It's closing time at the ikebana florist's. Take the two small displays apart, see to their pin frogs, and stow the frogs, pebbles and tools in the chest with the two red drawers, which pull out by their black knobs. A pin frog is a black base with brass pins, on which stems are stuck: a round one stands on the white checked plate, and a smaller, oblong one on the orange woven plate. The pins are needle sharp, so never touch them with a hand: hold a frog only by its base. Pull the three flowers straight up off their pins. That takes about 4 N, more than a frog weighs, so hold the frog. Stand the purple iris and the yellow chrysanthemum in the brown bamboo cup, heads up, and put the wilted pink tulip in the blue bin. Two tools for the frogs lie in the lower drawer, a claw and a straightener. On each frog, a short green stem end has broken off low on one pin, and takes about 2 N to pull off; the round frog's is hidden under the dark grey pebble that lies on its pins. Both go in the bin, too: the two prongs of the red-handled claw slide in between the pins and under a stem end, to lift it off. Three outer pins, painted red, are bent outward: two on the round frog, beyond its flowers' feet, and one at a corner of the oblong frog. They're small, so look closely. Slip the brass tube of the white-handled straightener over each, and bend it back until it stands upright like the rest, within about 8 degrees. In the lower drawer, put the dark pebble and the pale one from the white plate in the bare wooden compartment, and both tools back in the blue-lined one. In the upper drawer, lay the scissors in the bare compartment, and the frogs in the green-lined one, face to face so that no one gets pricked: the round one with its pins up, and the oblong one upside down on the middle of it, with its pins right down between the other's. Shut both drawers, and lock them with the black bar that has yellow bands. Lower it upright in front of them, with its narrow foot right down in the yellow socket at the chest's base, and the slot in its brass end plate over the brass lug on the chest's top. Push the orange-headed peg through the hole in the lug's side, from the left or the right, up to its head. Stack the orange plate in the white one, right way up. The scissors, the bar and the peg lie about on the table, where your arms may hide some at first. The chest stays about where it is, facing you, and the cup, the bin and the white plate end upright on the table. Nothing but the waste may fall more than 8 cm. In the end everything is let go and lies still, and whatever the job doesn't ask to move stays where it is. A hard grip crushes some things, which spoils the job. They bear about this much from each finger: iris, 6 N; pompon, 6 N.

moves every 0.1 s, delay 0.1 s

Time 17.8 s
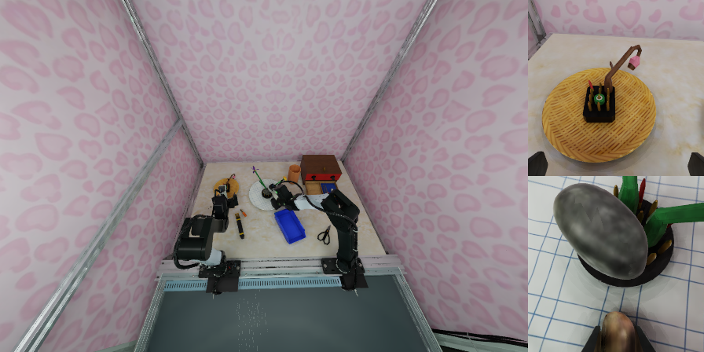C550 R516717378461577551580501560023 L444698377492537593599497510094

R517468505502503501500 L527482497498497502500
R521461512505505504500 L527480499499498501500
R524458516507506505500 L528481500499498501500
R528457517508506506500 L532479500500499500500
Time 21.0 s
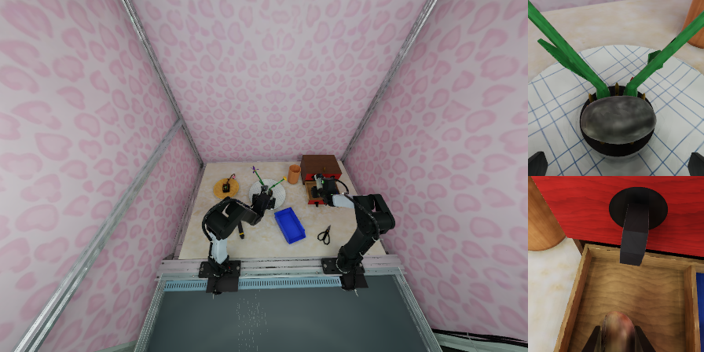C550 R584711396487565575599501516023 L503709382520547586597500477094

R496491518509499500500
R496489517509499500500 L499502500
R496488516509499500500 L499502500
R496491515508499500500
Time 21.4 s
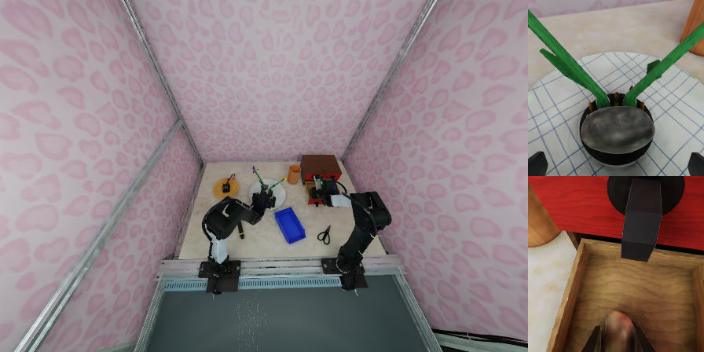C550 R584714397487565574599501516023 L503708383521546587597499477094

R496493514507499500500
R496496513506499500500
R496497511505499500500
R496497510504499500500
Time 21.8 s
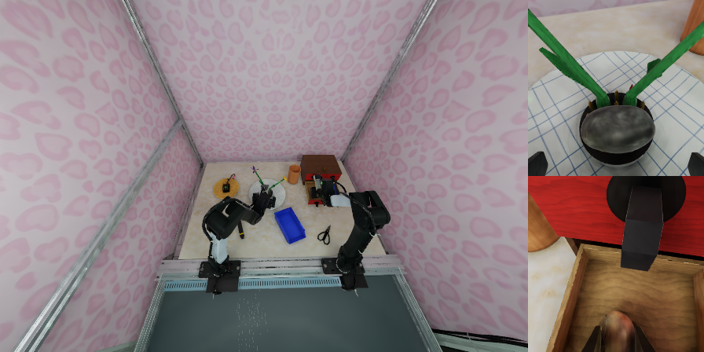C550 R584714398487564576599501516023 L503708383521546586597499477094

R496497509503499500500
R496497508503499500500
R496497508503499500500
R496497508503499500500
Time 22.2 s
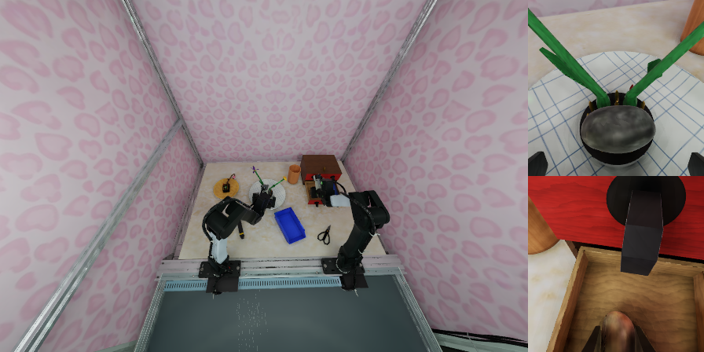C550 R584714399487563577599501516023 L503708383521546587597499477094

R497497507
R498497505
R499498504
R499498502
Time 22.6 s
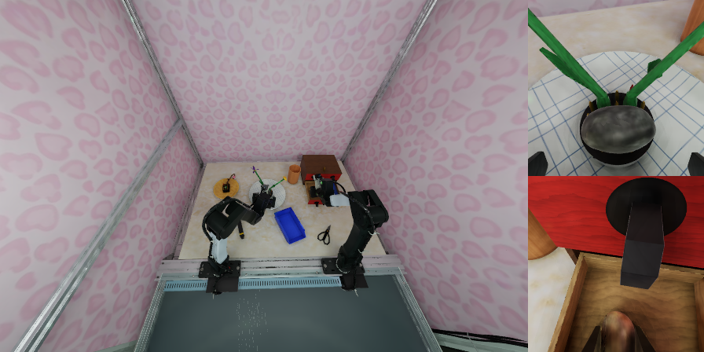C550 R583714400487562578599501516023 L503708383521546587597499477094

R499498502
R499498501
R499498501
R499498501
R499498501
R499498501
R499498501
R499498501
R499498501
R499498501
R500498501
hold
R501498501
hold
R500498501
hold
L503505509501501500500
L506510518
L506509516502501499500
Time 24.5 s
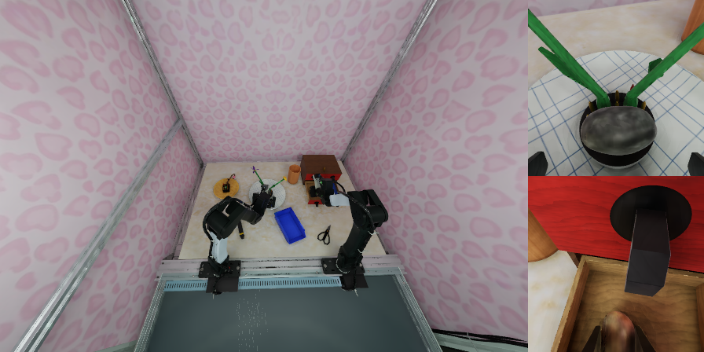C550 R583714401486562578599501517023 L503709384520547586597500477094

L507507516503501498500
L507503514503502498500
L507502516504501498500
L506502514503501498500
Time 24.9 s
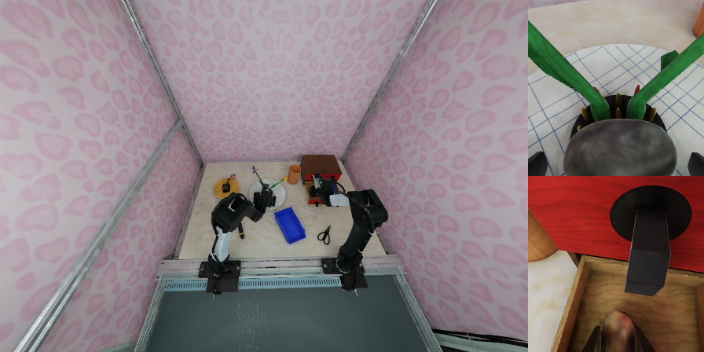C550 R583714401486562578599501517023 L504714389519548586597501478094

L505502511503501498500
L505501510503501498500
L504499508503501498500
L504499507503501498500
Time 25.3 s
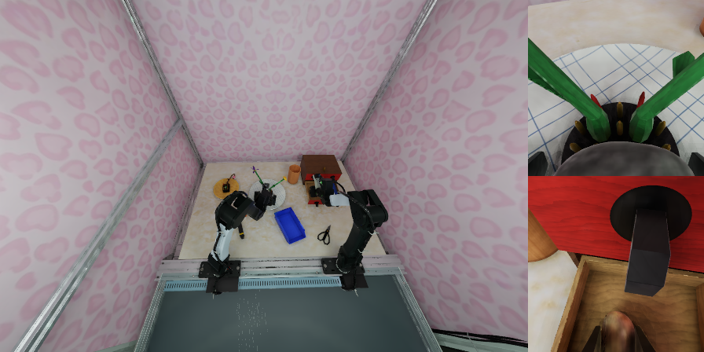C550 R583714401486562578599501517023 L505717392519548586598501478094

L504500507502501498500
L504501508
L504501507
L503499504
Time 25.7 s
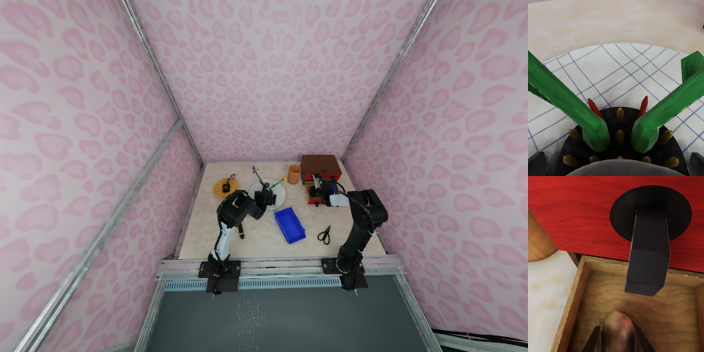C550 R583714401486562578599501517023 L505719394519548586598501478094

L503498502
L502498501
L502498501
L502498501
L502498501
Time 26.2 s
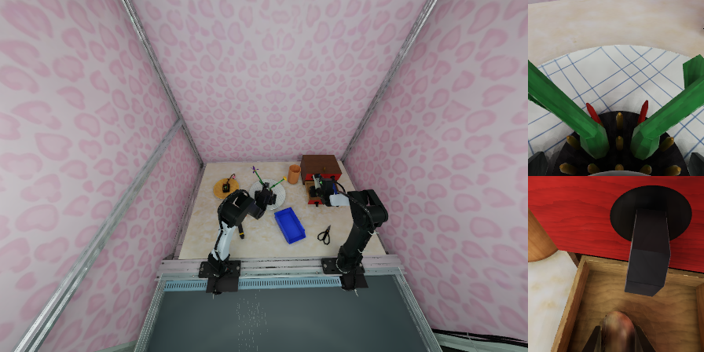C550 R583714401486562578599501517023 L505719394520547586598500478094

L501498501501501500470
L501499500501500500470
L500499500501500500485
L500499500501500500489
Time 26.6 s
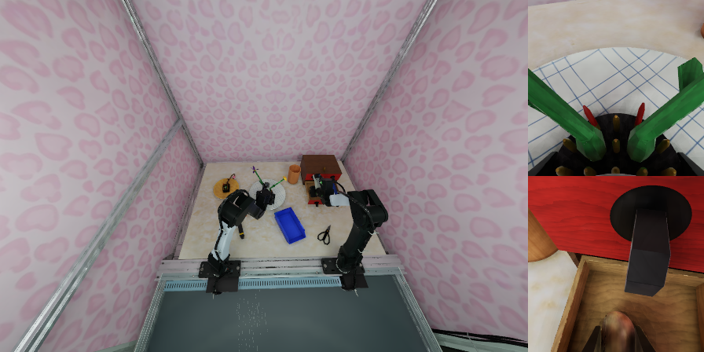C550 R583714401486562578599501517023 L506718395520546586597500477076

L500499500501500500489
L500499500500500500489
hold
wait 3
R501499500500500500516
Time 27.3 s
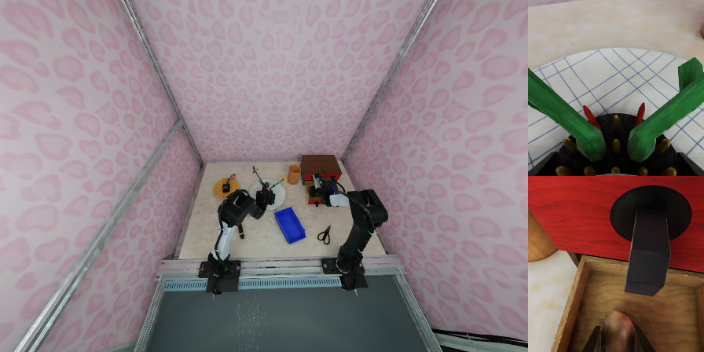C550 R583714401486562578599501517023 L506718395520546586597500477076

R502499500500500500516
R502499500500500500510 L497511495497500502490
R502499500 L494522490493500505490
R504494494498501500500 L494521490493500505490
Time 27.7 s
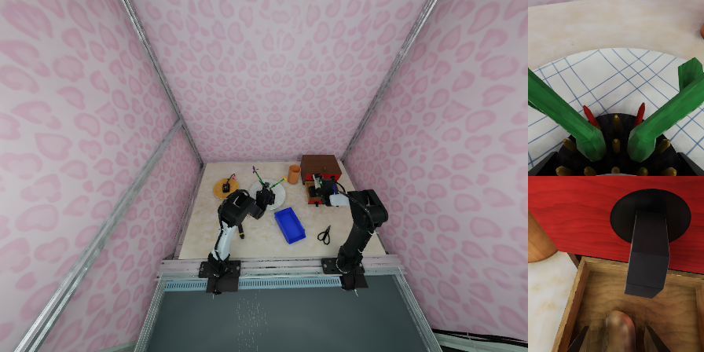C550 R583713401486561578599501517038 L506718395520546586597500477076

R505489489496502500500 L494521490493500505490
R503477488499504501500 L494521490493500505490
R500469489502507503500 L494521490493500505490
R488473485504510505500 L494521490493500505490
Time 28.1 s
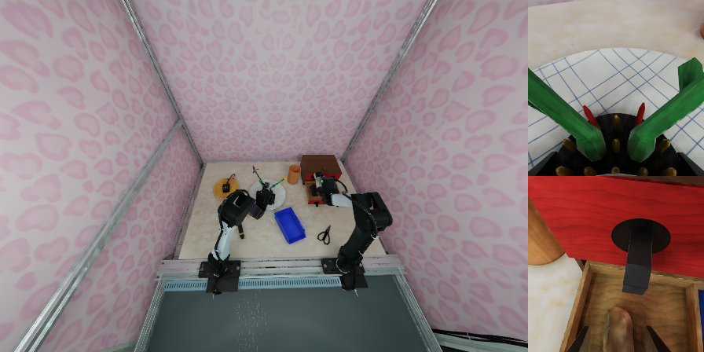C550 R583707400487560579599501516038 L506718395520546586597500477076

R477481480504511508500 L494521490493500505490
R475493477503511508500 L494520490493500505490
R477495478503511508500 L494520490493500505490
R478490482506512509500 L494520490493500504490
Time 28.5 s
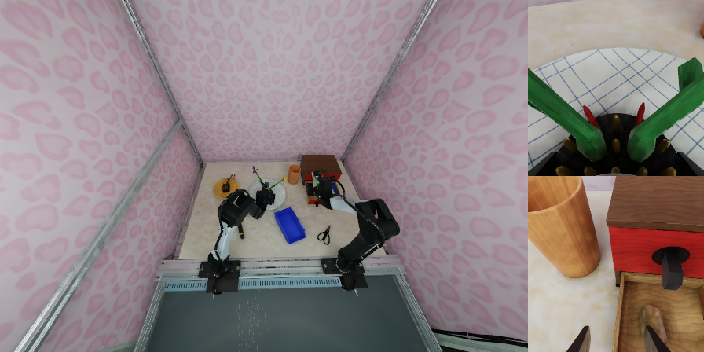C550 R574699394487555582599506511038 L506718395520546586597500477076

R474483483508512510500 L494519491494500504490
R482485488507510508500 L494519491494500504490
R483485490508510510490 L494519491494500504490
R481487490509511512490 L494519491494500504490
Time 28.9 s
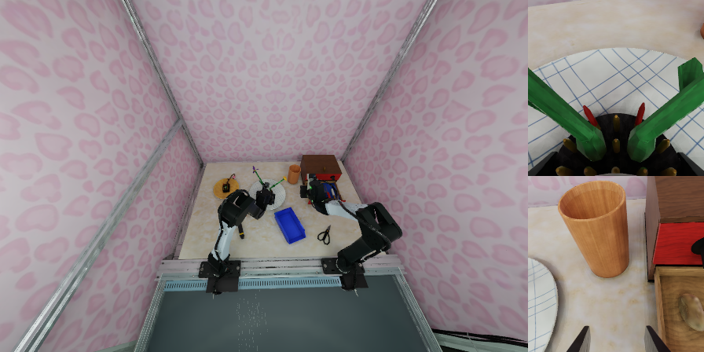C550 R563694389487550586599514507036 L506718395520546586597500477076

R475486488510511514494 L494519491494500504490
R468485488510509516500 L494519491494500504490
R470485491511508517500 L494519491494500504490
R471487493510508517500 L494519491494500504490
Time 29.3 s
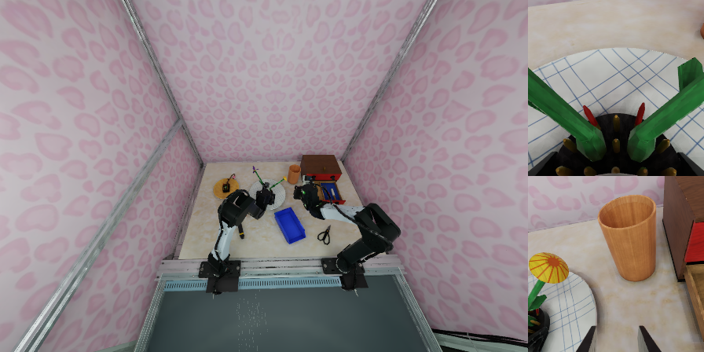C550 R551689385485541590597525505029 L506718395520546586597500477076

R471491496510508520500 L494519491494500504490
R470495498510508522500 L494519491494500504490
R471496503511507525500 L494519491494500504490
R473493507512507528500 L495519491494500504490
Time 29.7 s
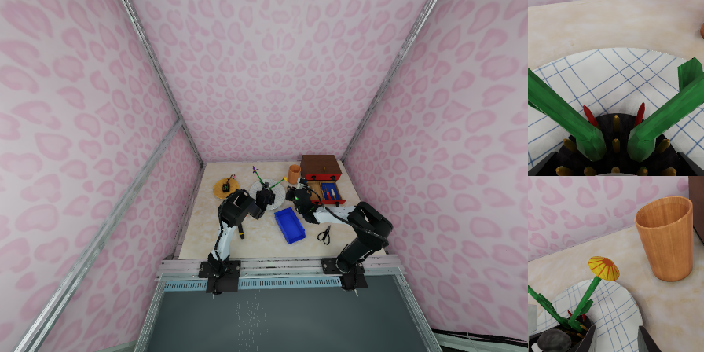C550 R539687382481530593591541505029 L506718395520546586597500477076

R480492514512507530500 L495519491494500504490
R486491518512506531500 L494519491494500504490
R493495521510505529500 L494519491494500504490
R498499520509504525500 L494519491494500504490
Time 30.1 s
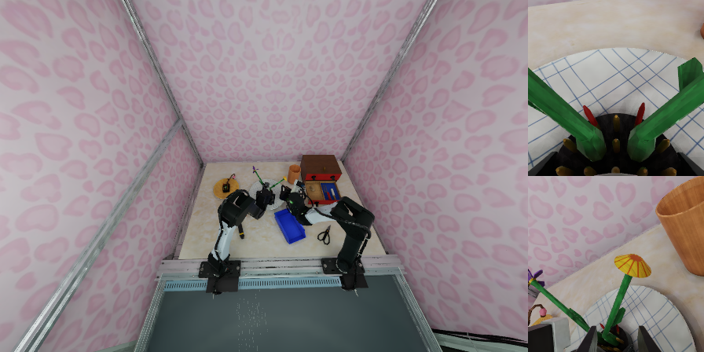C550 R530688385478518596578562506029 L506718395520546586597500477076

R500500515507503520500 L494519491494500504490
R503502513505502514500 L494519491494500504490
R504504510503502510500 L494519491494500504490
R504506509502501507500 L494519491494500504490
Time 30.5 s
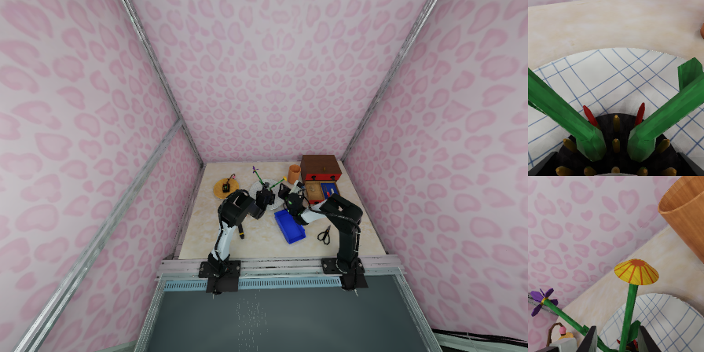C550 R529689389479509597567574507029 L506718395520546586597500477076

R504510509501501505500 L494519491494500504490
R504512508500501504500 L494519491494500504490
R504513508500501503500 L494519491494500504490
R504513507500501503500 L494519491494500504490
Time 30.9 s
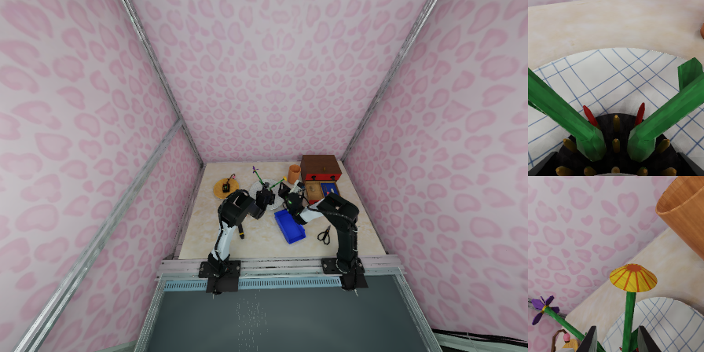C550 R529690392479507598563577508029 L506718395520546586597500477076

R504511506 L494519491494500504490
R504509504 L494519491494500504490
R504506503 L494519491494500504490
R504506503 L495519491494500504490
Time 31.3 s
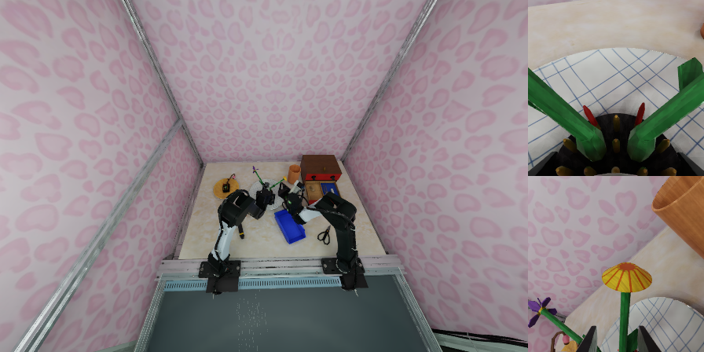C550 R529691392480507598562578507029 L506718395520546586597500477076

R504507503 L495519491494500504490
R504507502 L494519491494500504490
R503507502 L494519491494500504490
R502504501 L494519491494500504490
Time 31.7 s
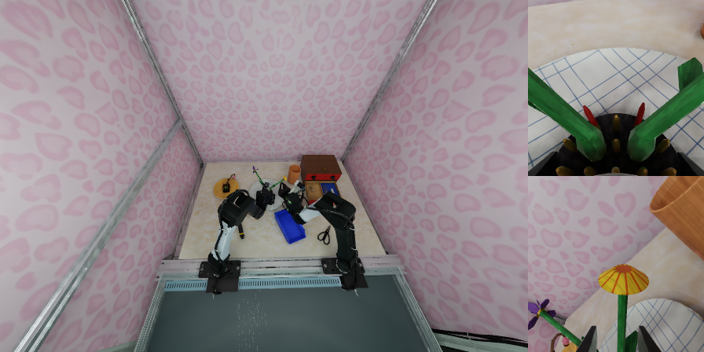C550 R530692393480507598561579507029 L506718395520546586597500477076

R501502500 L494519491494500504490
L494519491494500504490
L494519491494500504490
L494519491494500504490
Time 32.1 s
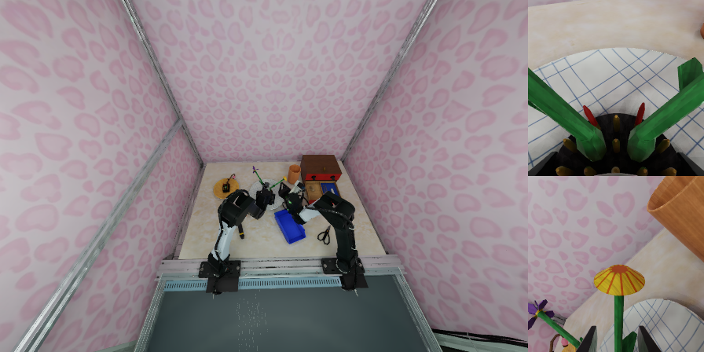C550 R530692393480506598561579507029 L506718395520546586597500477076

R501502499 L494519491494500504490
R499504507499500499500 L494519491494500504490
R497505513498500499500 L494519491494500504490
R496505515 L494519491494500504490
R496504514 L494519491494500504490
R496505512497499498500 L494519491494500504490
R497506511497499498500 L494519491494500504490
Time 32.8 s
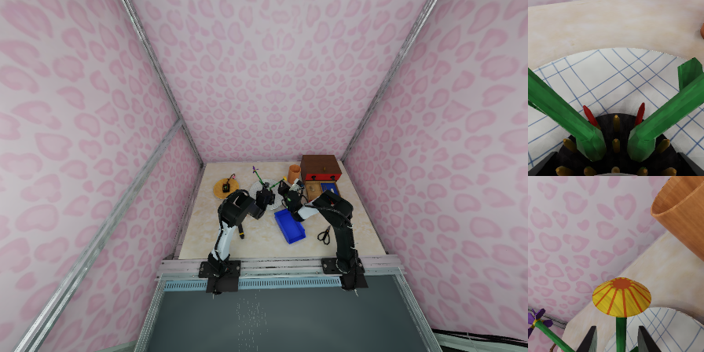C550 R529692398480505598560579508029 L506718395520546586597500477076

R497506509497499498500 L494519491494500504490
R498507508498500498500 L494519491494500504490
R497506508 L494519491494500504490
R498505509 L494519491494500504490
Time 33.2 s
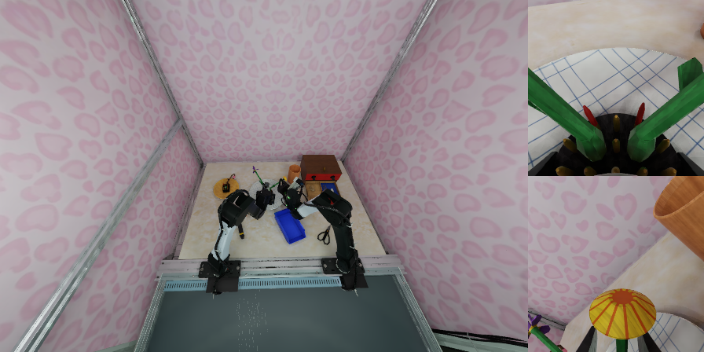C550 R529692401480506598560579508029 L506718395520546586597500477076

R498503507 L494519491494500504490
R499503504 L495519491494500504490
R499505502 L495519491494500504490
R499506501 L494519491494500504490
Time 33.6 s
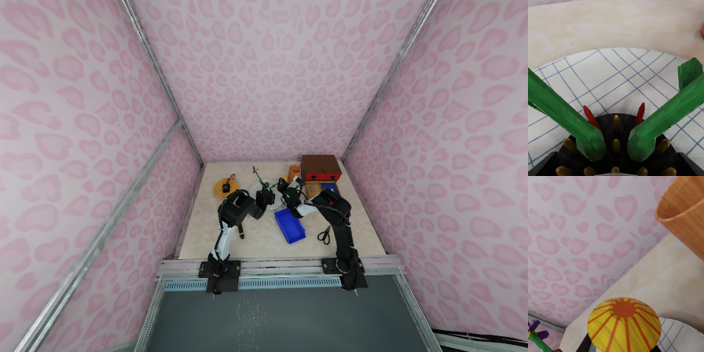C550 R529692402480505598560580508029 L506718395520546586597500477076

R499505501 L494519491494500504490
R499505501 L494519491494500504490
R499504501498500499486 L494519491494500504490
R499503501499500499486 L494519491494500504490
